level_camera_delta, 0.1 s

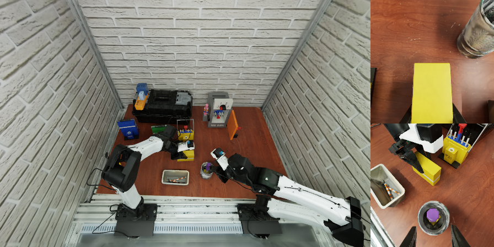R 149 697 293, -54 64 55, 71 0 71, 39. L 4 804 402, 64 77 4, 6 0 -100, 34. Camera 885, 1 78 62, 100 -1 0

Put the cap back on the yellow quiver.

R500500500500500500499 L499488496500500500466
